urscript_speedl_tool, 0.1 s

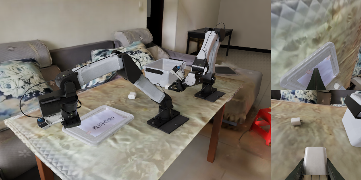R 221 472 1166, -77 45 46, 49 -4 87, 42. L -278 470 729, -25 87 43, -44 -49 75, 0. Camera 553, 0 39 92, 100 0 0

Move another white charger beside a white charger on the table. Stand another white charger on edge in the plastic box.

speedl(in_tool([0.213, -0.004, -0.035, -0.26, -0.38, 0.22]), a=5) # right
rq_move(171) # right
speedl(in_tool([0.000, 0.000, 0.000, 0.00, 0.00, 0.00]), a=5) # left
rq_move(255) # left
